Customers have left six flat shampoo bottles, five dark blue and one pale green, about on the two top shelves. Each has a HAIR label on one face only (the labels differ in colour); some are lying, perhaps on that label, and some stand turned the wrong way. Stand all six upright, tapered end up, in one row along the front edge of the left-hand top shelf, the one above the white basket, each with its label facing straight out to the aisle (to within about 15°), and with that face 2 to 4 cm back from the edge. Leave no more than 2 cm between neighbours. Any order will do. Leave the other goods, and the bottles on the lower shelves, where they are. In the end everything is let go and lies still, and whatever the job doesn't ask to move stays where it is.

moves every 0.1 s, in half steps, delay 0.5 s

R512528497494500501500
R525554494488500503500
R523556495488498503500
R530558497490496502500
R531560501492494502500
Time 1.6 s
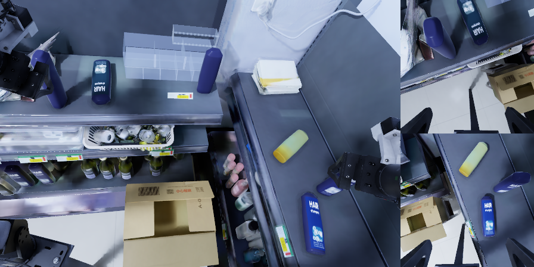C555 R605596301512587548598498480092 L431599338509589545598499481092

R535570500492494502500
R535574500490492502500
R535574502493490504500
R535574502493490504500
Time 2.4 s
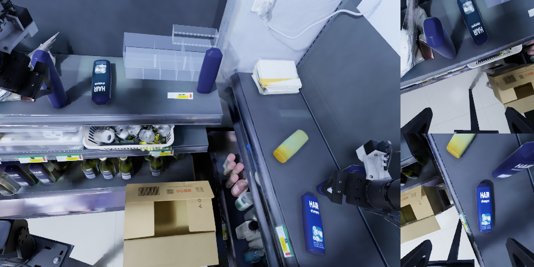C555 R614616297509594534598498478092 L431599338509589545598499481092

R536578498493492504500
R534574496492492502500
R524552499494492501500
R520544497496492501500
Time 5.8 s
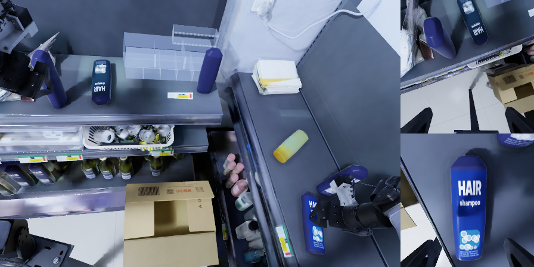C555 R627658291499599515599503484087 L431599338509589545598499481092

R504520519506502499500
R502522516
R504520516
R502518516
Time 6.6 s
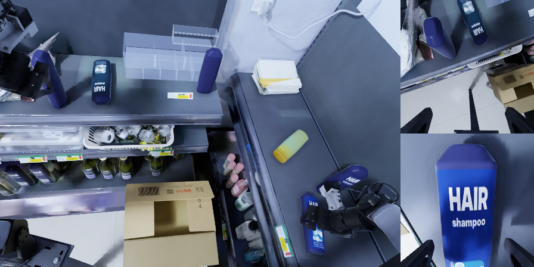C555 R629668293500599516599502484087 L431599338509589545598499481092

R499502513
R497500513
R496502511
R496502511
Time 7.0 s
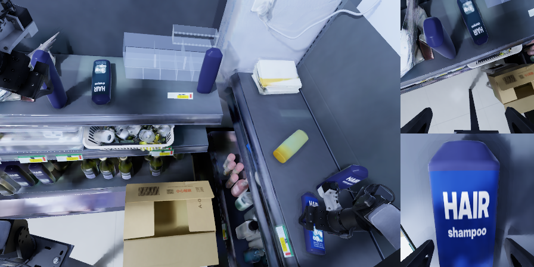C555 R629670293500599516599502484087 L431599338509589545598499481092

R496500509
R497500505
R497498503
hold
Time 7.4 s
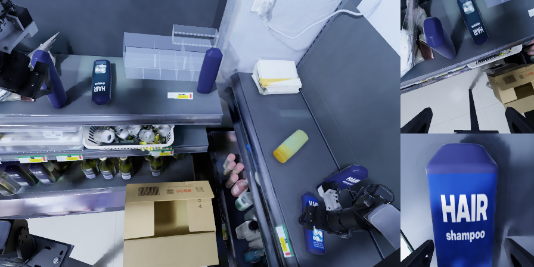C555 R629670294501599517599502484087 L431599338509589545598499481092

hold
R498500502502500500460 L489496523502494500500
R498500502502500500460 L478494546502488500500
R498498500500500500460 L467490571504484501500
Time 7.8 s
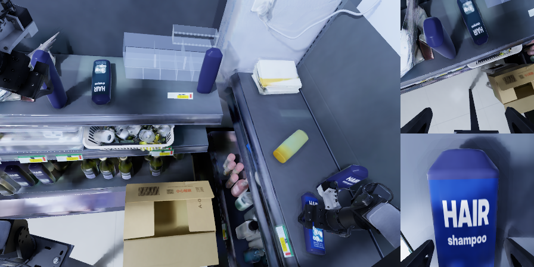C555 R629670295501599517599502483087 L431599338509589545598499481092

R500498500500500498460 L459480588510478500500
R500498500500500498460 L468476567512482499500
R500498500500500498460 L466472567514480499500
L463472572515480501500
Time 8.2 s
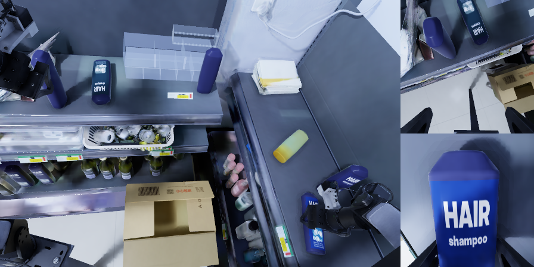C555 R629670295501598518598503483056 L431600340509589544598499481092

L464474568513480501500
R502470500 L474482547510486500500
R502444500 L485484522508490500500
R481424508506496499490 L490480510508494500500
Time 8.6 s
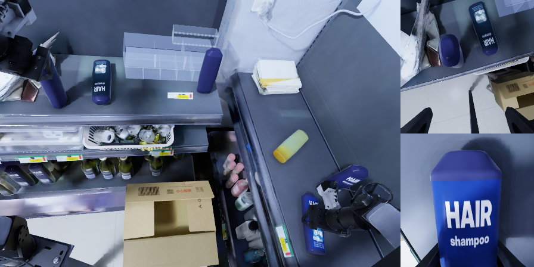C555 R629670295501598518598503483056 L426600350506589545599499489092

R463408519512494497490 L492480508508494500500
R470414521513496495490 L492480508508496500500
R459426528518496496490 L492480508508496500500
R448440531520496499490 L494482508506496501500
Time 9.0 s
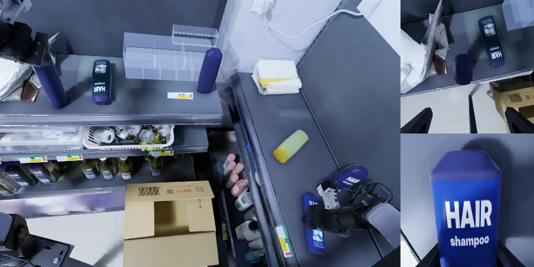C555 R628670295500599517598503483056 L423599358503588547600499495092

R434444534522494499490 L495488505
R422446536527494502490 L498496502
R423450538529494502490
R428452543531496501490 L500504500
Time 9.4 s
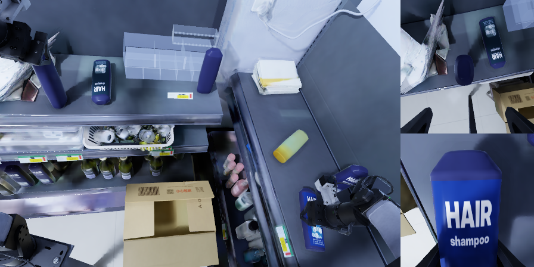C555 R622662297500598519599502487056 L423598358502587548600500496092

R433450556535498500490 L500504500
R440446569539498499490
R444442577541500501490
R447438582543500500490
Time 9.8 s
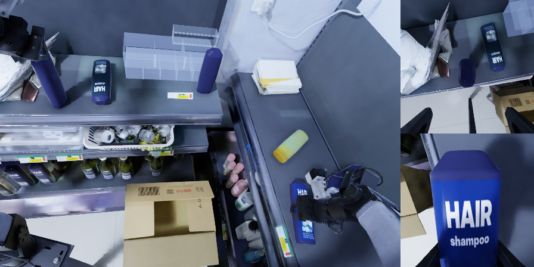C555 R609657300498596526600504493056 L422596359501586551600500497092

R448434586545502500490
R448430588545502500490
R451426591547502499490
R456422594549504499490
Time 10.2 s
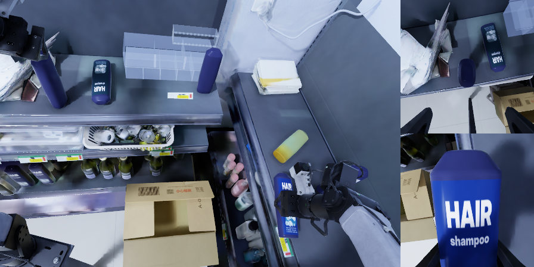C555 R596655305496594534600505499056 L422596359501586551600500497092

R458420596549506499490
R457416598551506499490
R455414599551508499490
R455414601553508498490
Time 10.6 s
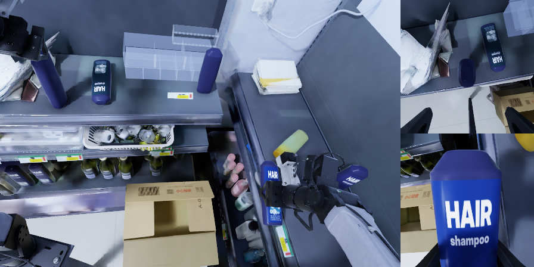C555 R584652313492589544600507504056 L422596359501586551600500497092

R454412605553508500490
R453412607553508500490
R451408608556508502490
R447398611558508503490
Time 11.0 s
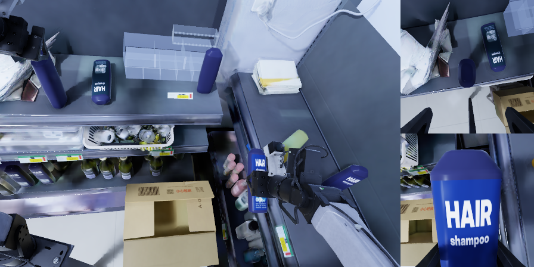C555 R573648320489583554599508507056 L422596359501586550600500497092

R469396599554510502490
R466388602556510503490
R461382606559512505490
R469386597554510504490
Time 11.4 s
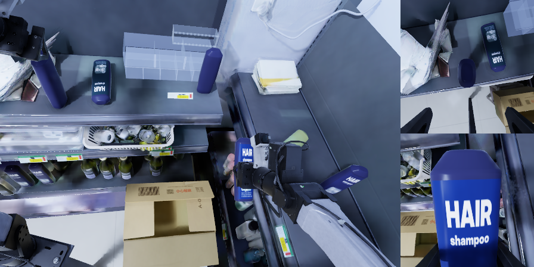C555 R562647327488578562599507511056 L422596359501586550600500497092

R459380598557508507490
R479384587553512506490
R467380596557512507490
R474384584551510509490
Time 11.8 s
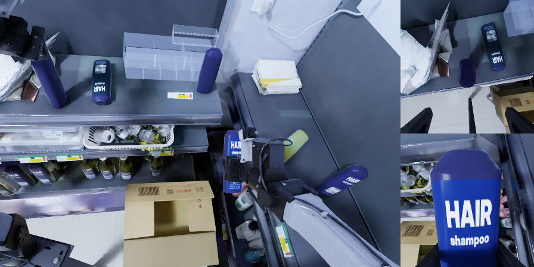C555 R555645332488572568599505512056 L422596359501586550600500497092

R463378591556510510490
R478380581551510509490
R461374591556510510490
R473378580552510511490
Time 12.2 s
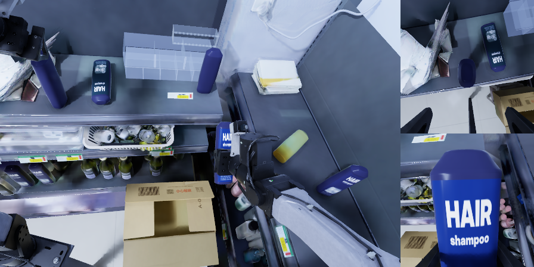C555 R549643337487566574599504514056 L422596359501586550600500497092

R459372589556510512490
R475376578552512513490
R462370587557512514490
R476374575552512513490
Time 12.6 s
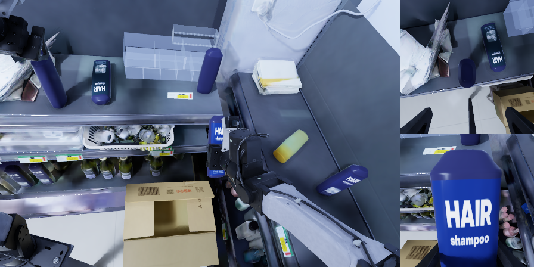C555 R543642341486561578599503515056 L422596359501586550600500497092

R462368583557512514490
R474370574551512515490
R459364581557510516490
R473370570553510515490
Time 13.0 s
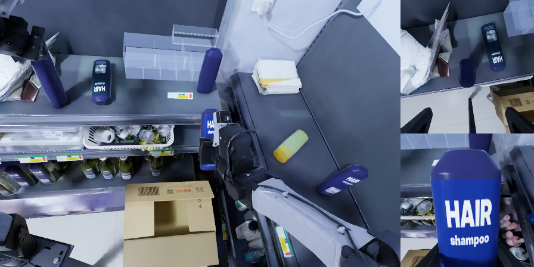C555 R537640345485555582599502517056 L422596359501586550600500497092

R462366576555510516490
R476372565551510515490
R460364577555512516490
R474368565553512515490
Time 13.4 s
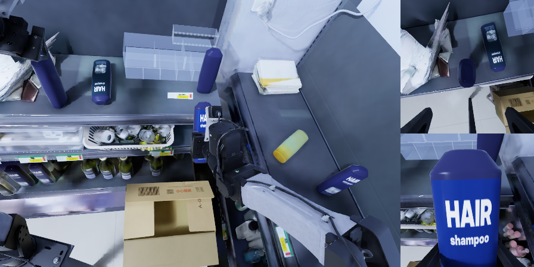C555 R531638350484550585599501517056 L422596359501586550600500497092

R459362573557510514490
R475368561552510513490
R465362570555510514490
R477368559551512515490
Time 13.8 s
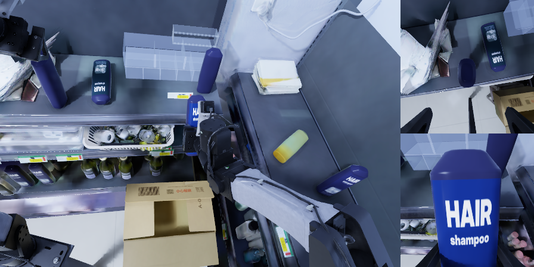C555 R525636354483543589598502518056 L422597359501586550600500497092

R462364566555512516490
R476368555551512515490
R463364564555510516490
R458362565557510516490
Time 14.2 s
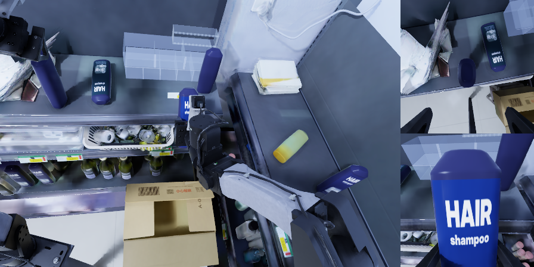C555 R519635359483537591598501518056 L422597359501586550600500497092

R469364561553512517490
R461364560555510518490
R457362561557512518490
R468364557554512518490
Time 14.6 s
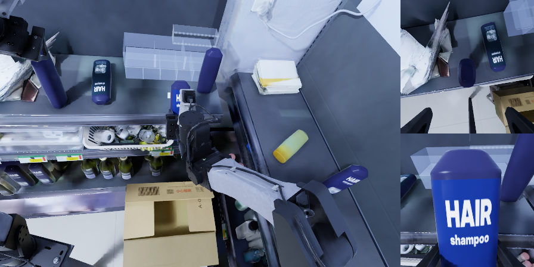C555 R512633363482530594598499519056 L422597359501586550600500497092

R468366550554512518490
R486370536547512518490
R481368543550512519490
R483372541550510519490
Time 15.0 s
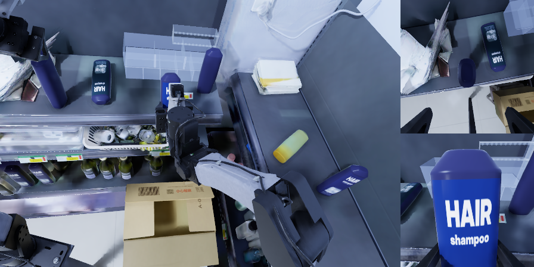C555 R503630370481521596598498519056 L422597359501586550600500497092

R482376539550510521490
R485380532548510520490
R492382527546510520490
R495378524544510521490
